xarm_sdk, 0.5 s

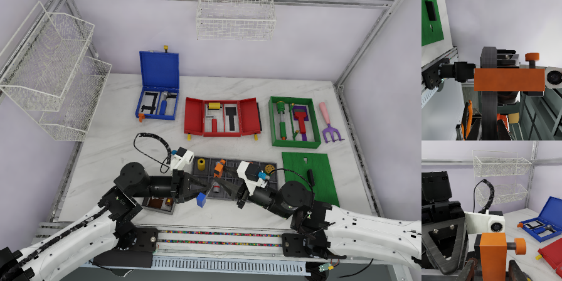R 137 12 261, 44 90 1, 90 -44 0, 32. L 105 49 243, 2 -100 1, -1 1 100, 14. Camera -110 45 853, 51 0 -86, 3 -100 2
right.set_servo_cartesian([136.6, 12.2, 260.8, 26.8, -89.6, -142.9])
right.set_gripper_position(291)
left.set_servo_cartesian([104.7, 48.8, 243.1, 89.6, -0.4, 1.3])
left.set_gripper_position(123)

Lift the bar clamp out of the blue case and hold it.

right.set_servo_cartesian([137.9, -22.0, 248.5, -74.7, -85.8, -49.3])
right.set_gripper_position(299)
left.set_servo_cartesian([112.0, 63.7, 221.7, 95.5, -1.5, -1.6])
left.set_gripper_position(0)
